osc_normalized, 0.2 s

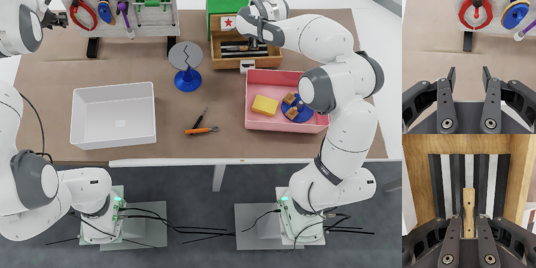R 652 -224 65, 0 -1 -100, -100 -5 0, 16. L 527 482 343, 49 4 -87, 8 -100 0, 44. Camera -192 -12 1110, 38 1 -92, 0 -100 -1

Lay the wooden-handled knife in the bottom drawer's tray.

[-0.002, -0.003, -0.028, 0.011, 0.001, -0.012, 1.00, 0.000, 0.000, 0.000, 0.000, 0.000, 0.000, 0.01]
